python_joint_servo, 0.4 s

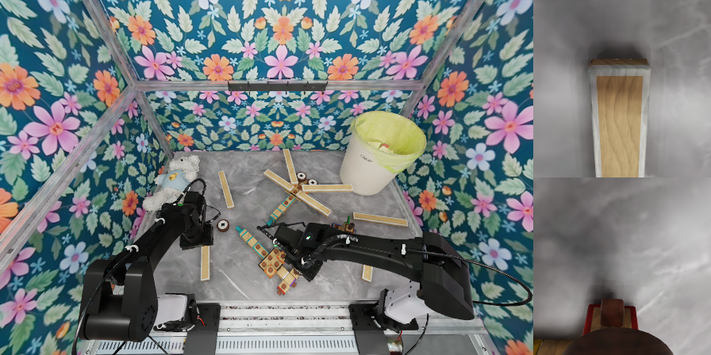R joints 62 94 64 -59 0 103, 134 -55 73, -1 0 -100, -65 -76 1, 50. L joints -2 81 48 -55 1 -12, 222 297 64, 3 0 -100, 17 -99 1, 56. Camera -46 62 799, 62 0 -78, 0 -100 0
right.servo_j([1.085, 1.646, 1.118, -1.021, 0.003, 1.790])
right.gripper.move(0.050)
left.servo_j([-0.038, 1.408, 0.833, -0.964, 0.019, -0.206])
left.gripper.move(0.056)

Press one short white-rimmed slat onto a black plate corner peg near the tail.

right.gripper.move(0.008)
left.servo_j([-0.042, 1.505, 0.718, -0.763, 0.017, -0.214])
left.gripper.move(0.058)
